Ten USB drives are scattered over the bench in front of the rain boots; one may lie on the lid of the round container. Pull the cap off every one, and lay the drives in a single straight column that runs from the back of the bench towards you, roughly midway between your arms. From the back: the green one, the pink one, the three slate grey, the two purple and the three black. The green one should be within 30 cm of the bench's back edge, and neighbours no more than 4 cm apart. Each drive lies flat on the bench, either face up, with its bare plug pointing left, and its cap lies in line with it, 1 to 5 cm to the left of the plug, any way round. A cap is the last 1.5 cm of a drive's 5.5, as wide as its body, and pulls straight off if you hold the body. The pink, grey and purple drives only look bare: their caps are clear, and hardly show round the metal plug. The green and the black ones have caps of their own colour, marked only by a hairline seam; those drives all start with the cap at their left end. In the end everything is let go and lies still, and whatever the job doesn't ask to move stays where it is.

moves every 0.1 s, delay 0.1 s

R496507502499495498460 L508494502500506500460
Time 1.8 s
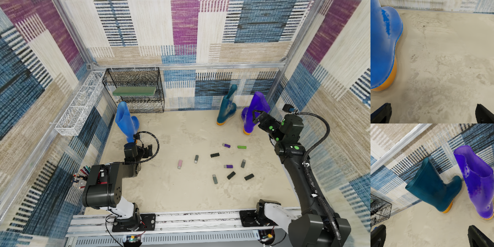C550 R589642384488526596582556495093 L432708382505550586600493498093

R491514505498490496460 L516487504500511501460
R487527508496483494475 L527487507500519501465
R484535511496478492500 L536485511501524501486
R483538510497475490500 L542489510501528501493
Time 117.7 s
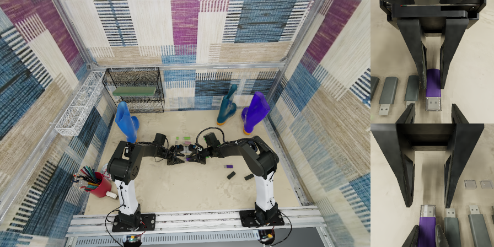C550 R501719363417556497498502600019 L495717363585553501502499400039

R500499502 L501506501
R500499502 L501506501
R499499502 L500505501
R499499501 L501505501
L501505501
L501505501
L501505501
L501505501
L500504501
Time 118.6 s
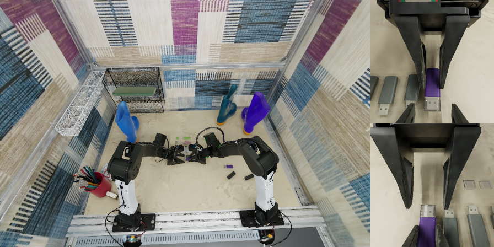C550 R501719363417556498499502600019 L495718363584554502503499400039

L500503501
hold
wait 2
L501500501500500497500
L503500501500500493500
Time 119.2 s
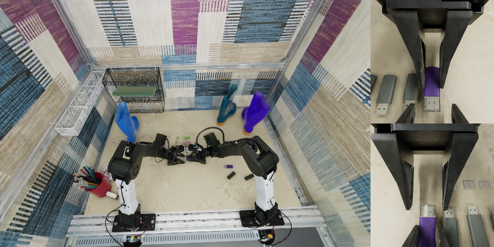C550 R501719363417556498499502600019 L495719363584555502503499400039

L503500500500500493500
L502499499499500494500
L500499498499500496500
L500497498499500496500
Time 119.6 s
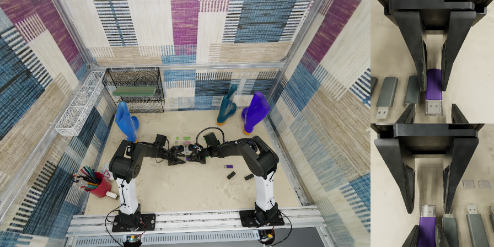C550 R501719363417556498499501600019 L496720364585552503503499400039

L500497497499501496469
L500497497499501497469
L500497497499501497484
L500497498499501497492
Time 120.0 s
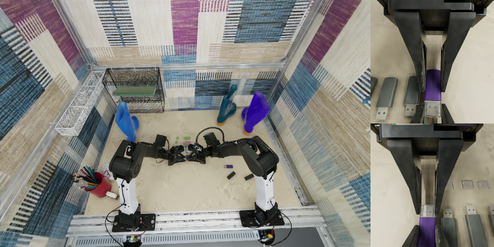C550 R501719364417556499499501600019 L496720364586551503503499400017

L499497498499501497492
L500497498499501497492
L496497498
L493497497
R500501499 L487498497
R501502499 L482499497
R501506500 L476501497
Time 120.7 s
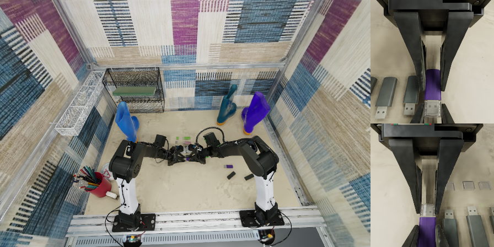C550 R501719363417555498498501600019 L495719363586550502503499400017

R501510501 L474503498
R501513500 L476505497
R501514501 L480505495
R500512501 L485502494500502498490
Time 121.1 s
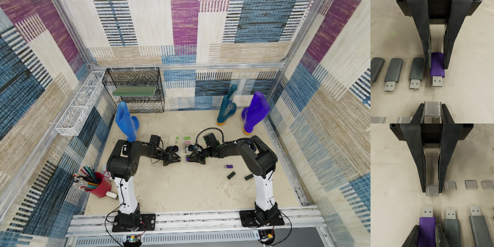C550 R501721363417555497498502600019 L488721364586551503505499400017

R500510501 L488499495500502497490
R501508501501500500514 L493497496500502496490
R501507500501500499512 L496496496500502496490
R502506500500501499509 L498495496500502496490
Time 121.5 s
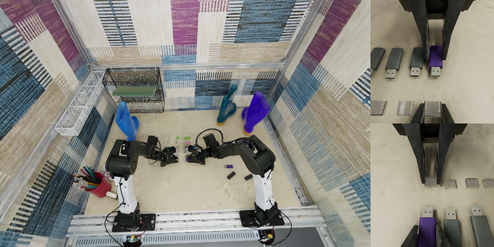C550 R500722363416555497498502600025 L485723364586552503504500400017

R502506500 L499495497499502496490
R502506500 L498495497499501496490
R502506500 L498494497499501496490
R502500500 L498494498499501496490
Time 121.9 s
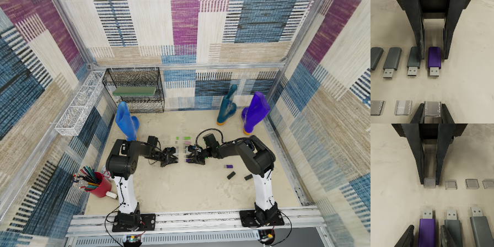C550 R500722363416554497498502600030 L485723363586552503503500400017

R502493500 L499494498499501496490
R506478500 L498494498499501497490
R510464500 L498494499499501497490
R511457502 L498494499500501496490
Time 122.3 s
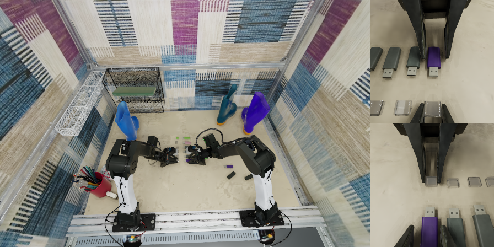C550 R501721362417556496498504600030 L485723363586552503503500400017

R522461503503501500500 L499494499500501496490
R534472501 L499494499500501496490
R539484499 L499494499500501496490
R544492493 L499494499500501496490
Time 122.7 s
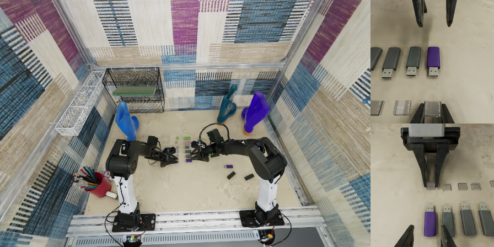C550 R506711364416555498499502600030 L485723363586552502503500400017

R545496488500500499500 L498494499500501496490
R546497486 L499494499500501496490
R546496485 L499495499499500497490
R546494487 L499496499
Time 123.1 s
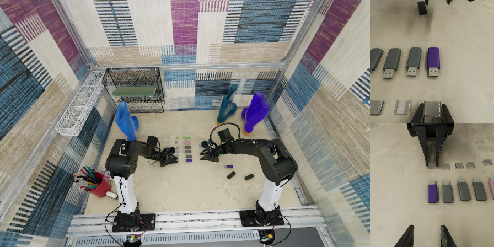C550 R522710362417555500502503600030 L484723363586551502503500400017

R540495486 L499496499
R540496484501498500500 L499496499
R542496482 L499496499
R540496482 L499496499
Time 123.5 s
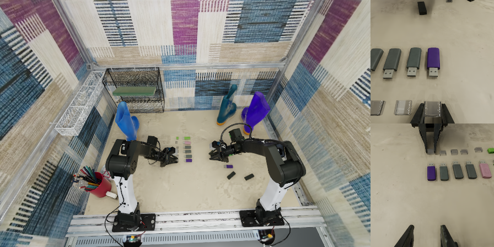C550 R533710362417555501502501600030 L484723363586550502503500400017

R541496481 L499496499
R541496479499498500500 L499497499
R537495480 L500498500
R539496481
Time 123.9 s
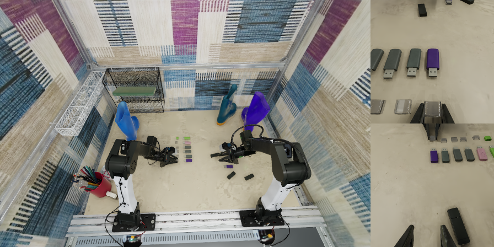C550 R547710360417555503504501600030 L484722363587549502503499400017

R538496481
R533497483499497501500
R526505483498498501500
R518510482497497501500
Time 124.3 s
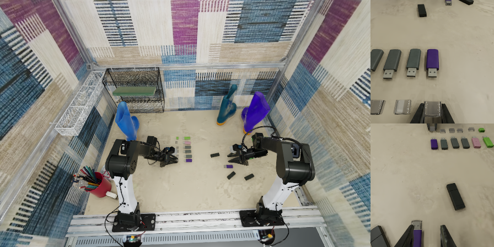C550 R560710358417555506505498600030 L484722363587549502503499400017

R513512484497497501500
R511512484496498500500
R509509486495499500500
R505509486495499500500
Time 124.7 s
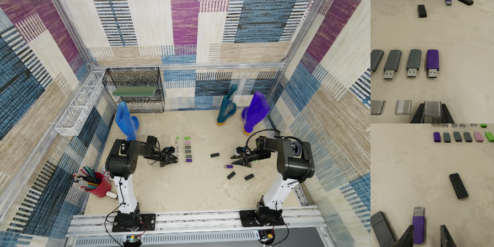C550 R564713357416554506504496600030 L484722363587549502503498400017

R502510485494499500500
R500512485494499500500
R500512487494499500500
R500513489495500500500
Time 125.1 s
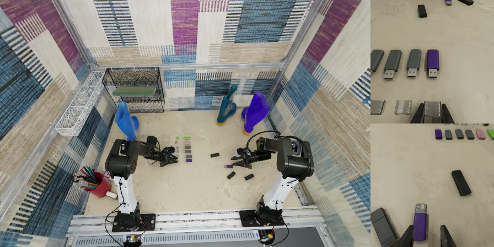C550 R564715356416554505503496600030 L484722363587549502503499400017

R500511489495500499500
R500508489495500499500
R501505490495500499500
R501504490494500500500
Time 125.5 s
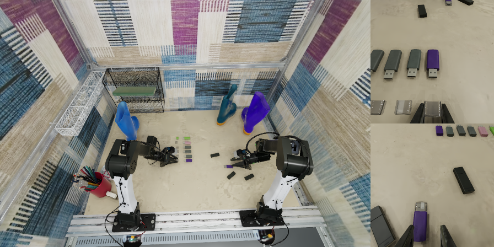C550 R564717356416554505503495600030 L484722363587549502503499400017

R501504489494500500500
R501504489494500500500
R501503489494500500500
R501503489494500500500
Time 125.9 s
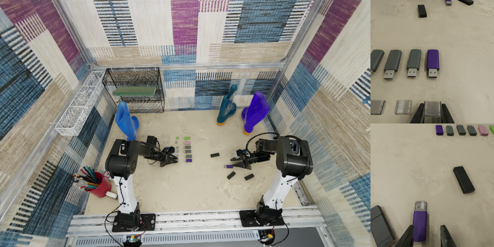C550 R564718356416554505503496600030 L484722363587549502503499400017

R500502489494500500500
R500502489494500500500
R500502489494500499500
R501502490494500499500
R501502490494500499500
R501502490495500500500
R501502490495500500500
R501502490494500499500
R501502490494500499500
R501502490494500500500
R502502490495500500500
R501502490495500499500
R501502489494500499500
R501502489494500500500
R501502490494500500500
R501502489494500500500
R500502489494500499500
R501502489494500500500
R501502489494500500500
R501502489494500499500
R500502489494500499500
R500502489494500500500
R501502490495500500500
R497508487494500499500
R493515485494500500500 L500501500
R492520484494500500500 L500502500
R492521486494500500500 L500504500
R495517490495501500500 L500504500
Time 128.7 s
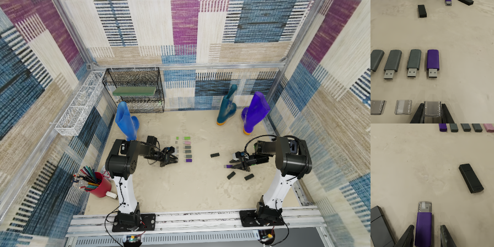C550 R563722353416554504503497600030 L484722363587549502503499400017

R498512492495501500500 L500505500
R500509492495501499479 L500505499500500500514
R500509491495500498479 L500505499500500500513
R501509491495500497489 L500505499500500500510
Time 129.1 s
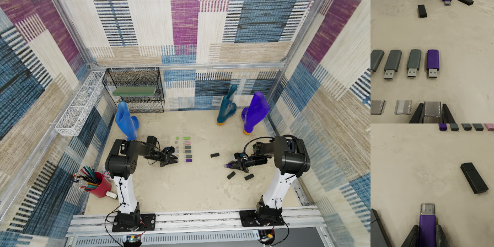C550 R562723354415552505504496600018 L484722363587549502503499400029

R501509490495500497491 L500505498
R501509489495499497492 L500505498
R502509489494499497492 L500505498
R502494489494499497490 L500501498
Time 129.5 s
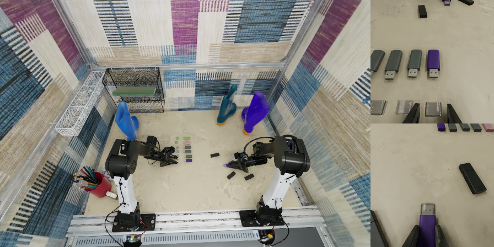C550 R562723354415552506505496600018 L484722363587549502503499400029

R502479488494499497490 L500496498
R502464489494499497490 L500492498
R502466491496499497490 L500492498
R490468492496499497490 L500492499
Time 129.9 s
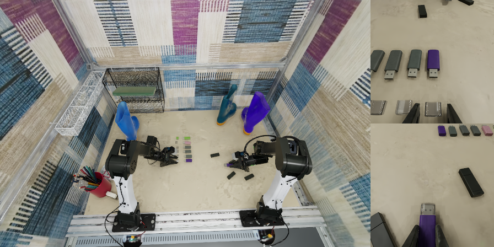C550 R562718354415552506504496600018 L484722363587549502503499400029

R477474489493499498490 L500492500
R475478489492499498490 L500493500
R470485492493500498490 L500493501
R467494496493502498490 L500493501
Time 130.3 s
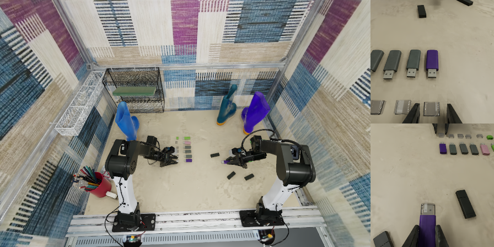C550 R555709354415553503500495600018 L484721363587549502503498400029

R464499497494502498490 L500493501
R462500499495502498490 L500493501
R463499504497504498490 L500492501
R466499505498504497490 L500493501
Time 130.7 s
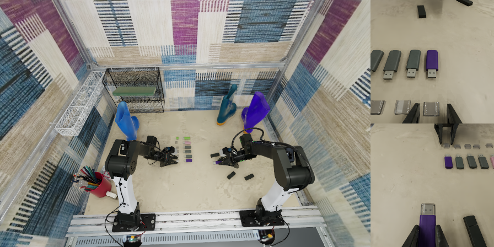C550 R540709353415553498497500600018 L484721363587549502503499400029

R465499506498504497490 L500496501
R464499508499505497490
R466500509500505497490
R464502510500505497490 L500487500
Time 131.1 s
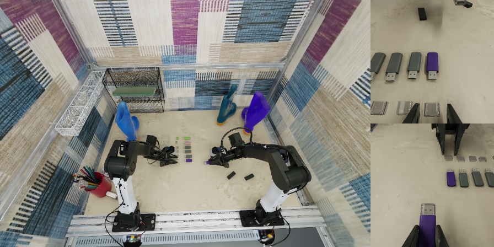C550 R528708352415553496495501600018 L484720363587549502503499400029

R463504511499505497490 L500474500
R461506512499505497490 L500464501
R462509515500505498490 L510478494500500502500
R466510516502505498490 L518497485498500504500
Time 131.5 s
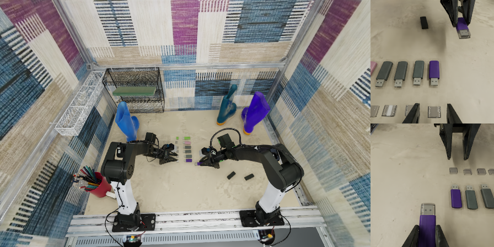C550 R516710352416554493494503600018 L484712364587548504503502400029

R473512516502505498490 L522513479495500505500
R478510515503505498490 L522519480496499506500
R483506515503505499490 L515515490499498506500
R486506513503505499490 L511513498501497505511
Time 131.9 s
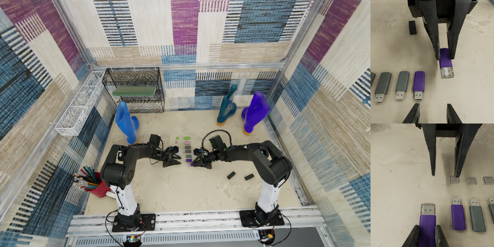C550 R507714353416555493494504600018 L490713357587550499500497400029

R489506512503504499490 L509512501502497505511
R491507511503504499490 L508513500501497504507
R492506511503503499490 L507515499500497504500
R492505510503503499490 L506515499500498504500
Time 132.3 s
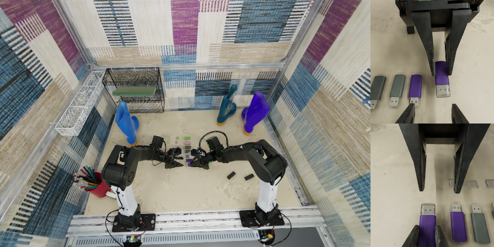C550 R504717353416554494495504600018 L493714356586551500501499400040

R492505510503503499490 L506516499500498504500
R493505509503503499490 L506518498500498504500
R495504510503503499490 L504518497499498504500
R497502510503503499490 L502517497498498504500
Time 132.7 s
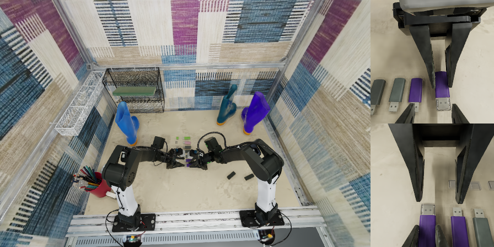C550 R502719353416554494495504600018 L495715356586551501501500400040

R498500510503503499490 L501516498498498504500
R498499509503503498490 L501516498498498504500
R498500509503503498490 L501516497498499504500
R499500507503503499490 L500516497498499504500
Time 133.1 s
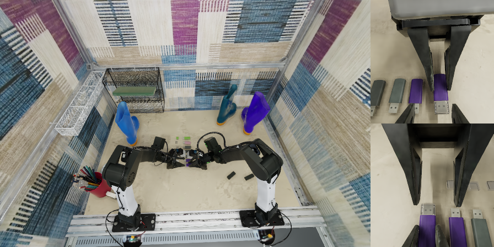C550 R501719354416554495496503600018 L495715357586551502502501400040

R500501505502502499490 L500516496497499504500
R500501504 L500515496498499504500
R501502503 L500516496498499504500
R501502503 L500516496498499504500
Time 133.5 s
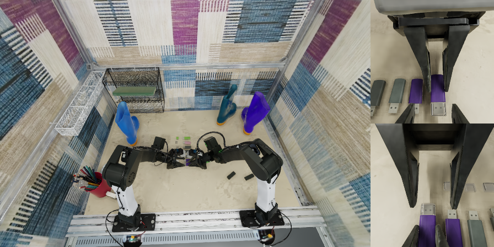C550 R501718355416554496497502600018 L495715357586552502502501400040

R501502503 L500515496498499504500
R501502503 L500516496498499504500
R501502503 L500516496497499504500
R500502502 L500515496498499504500
R500501502 L500515497498499504500
L500515497498499504500
L500515496498499504500
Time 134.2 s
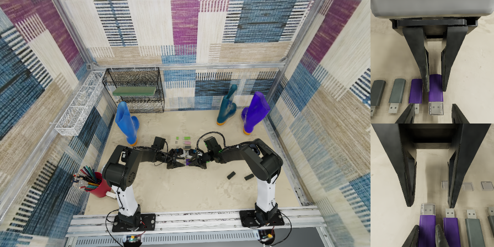C550 R501719356417555497498501600018 L495715357586552502502501400040

L500516496498499504500
L500516496497499504500
L500515496498499504500
L500515497498499504500
L500516497498499504500
L500516496497499504500
L500515497498499504500
L500515497498499504500
L500515496498499504500
L500515496498499504500
L500515497498499504500
L500515497498499504500
L500515497498499504500
L500515497498499504500
L500515497498499504500
L500513497498499504500
L500509498498499503500
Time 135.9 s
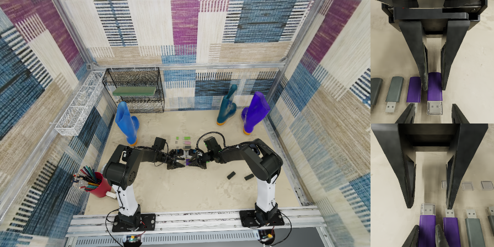C550 R501719356417555498498501600018 L495717356585553502502500400040

L500504500
hold
hold
hold
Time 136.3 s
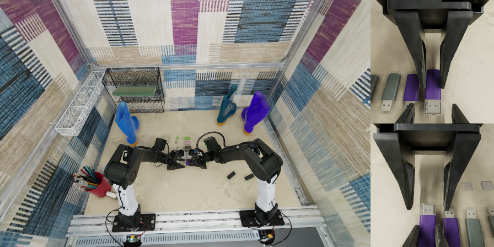C550 R501719356417555498498501600018 L495719356584555502503499400040

hold
hold
hold
hold
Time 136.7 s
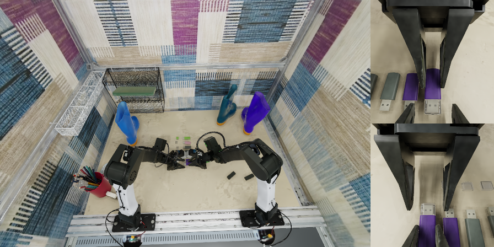C550 R501719356417555498498501600018 L495719356583555501503498400040

L501499500501500497500
L501499500501500495500
L500499499501500496469
L500498499500500496469
L501496500500501496483
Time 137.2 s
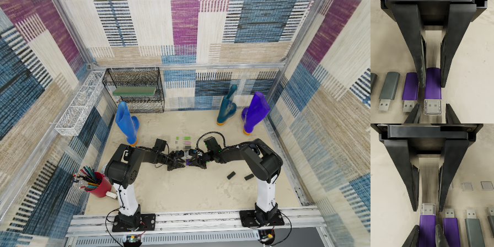C550 R501719356417555498498501600018 L495720356584555502504499400022

L501495500500501496492
L501495499500501497492
L501495499500501497492
L497495499500501497490
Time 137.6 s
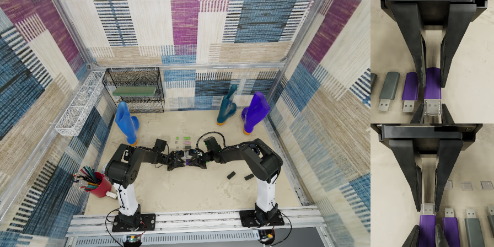C550 R501719356417556498498501600018 L495720356584554503504499400017

L493495499500501497490
R500501499 L488496499500501497490
R500503499 L483497498500501497490
R501506500 L479499498500501497490
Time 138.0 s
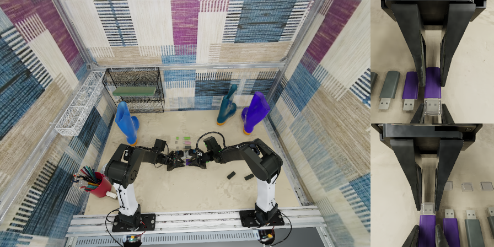C550 R501719356417555498498501600018 L494720356584554502503499400017

R503510499 L477502497
R504512499 L479502496
R504513499 L482503494499502497490
R504511499 L486503493499503497490
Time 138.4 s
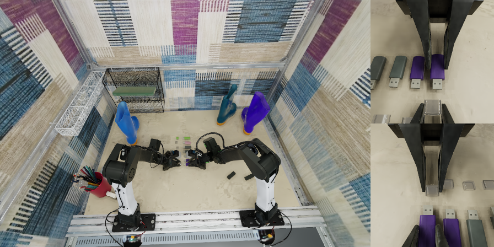C550 R501721356417556498498501600018 L488721357584554504505500400017

R504509499 L489501493499503497490
R504506499499500500514 L494498494499503497490
R505505498499500500512 L497496496500502496490
R505504498499500500509 L499495497500502496490
